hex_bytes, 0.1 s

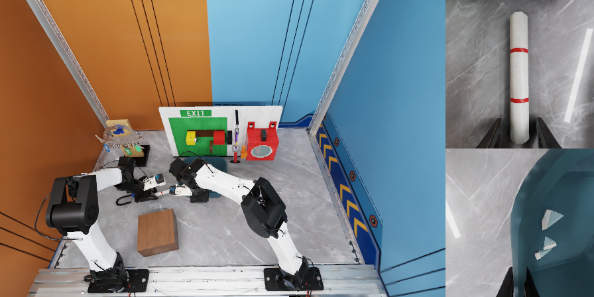R -93 797 417, 4 97 25, 0 -25 97, 11. L -319 873 458, 46 87 15, 28 1 -96, 39. Camera 888, -1 77 64, 100 1 0

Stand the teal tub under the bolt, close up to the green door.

80A86A822800800800F4D8008008008008008009A7
